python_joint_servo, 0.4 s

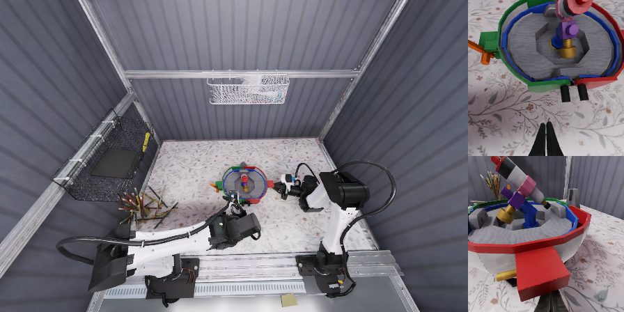R joints 0 122 31 76 -71 -14, 345 -142 57, 32 94 -6, 95 -32 -1, 0. L joints -74 78 52 -38 -40 -60, 189 49 131, 72 -13 -68, -10 -99 8, 0. Camera -59 56 792, 64 -1 -77, -2 -100 -1
right.servo_j([-0.005, 2.133, 0.546, 1.319, -1.240, -0.242])
right.gripper.move(0.000)
left.servo_j([-1.286, 1.363, 0.901, -0.662, -0.701, -1.050])
left.gripper.move(0.000)

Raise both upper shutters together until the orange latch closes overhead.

left.servo_j([-0.893, 1.014, 0.760, -0.687, -0.143, -0.664])
